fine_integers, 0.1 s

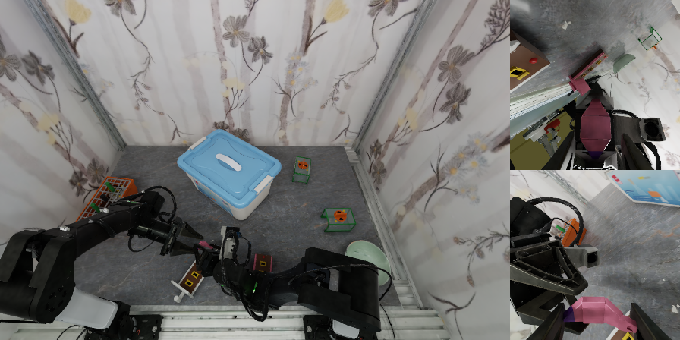R 200 90 111, 68 67 -29, 29 -61 -74, 60. L 207 114 125, -17 -90 -40, 69 -40 60, 44. Camera -57 -60 803, 63 -1 -77, 0 -100 1
20027,9004,11109,-19872,1024,-10019,6025,20661,11395,12510,19365,6745,-6640,4401

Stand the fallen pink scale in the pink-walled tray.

20041,9054,11168,-19880,1004,-10044,5822,20871,10906,11675,19373,6848,-6509,4442
